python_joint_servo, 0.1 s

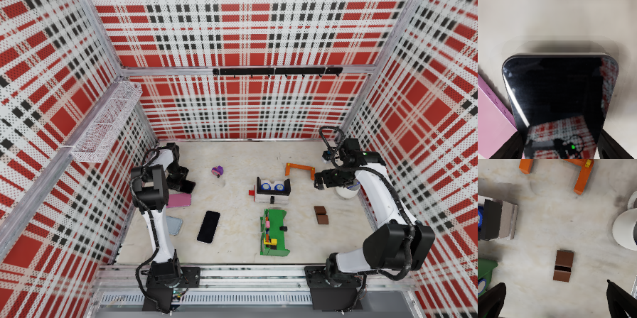R joints -4 83 80 -70 -3 -12, 306 -314 197, 27 4 -96, 15 -99 0, 96. L joints 7 126 96 -61 0 -67, 411 356 26, -2 -1 -100, 96 -28 -2, 71. Camera -122 51 885, 63 0 -77, 0 -100 0
right.servo_j([-0.070, 1.449, 1.390, -1.226, -0.060, -0.208])
right.gripper.move(0.096)
left.servo_j([0.123, 2.194, 1.678, -1.066, 0.004, -1.165])
left.gripper.move(0.071)

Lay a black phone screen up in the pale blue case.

left.servo_j([0.167, 1.873, 1.344, -0.980, -0.002, -1.140])
left.gripper.move(0.058)
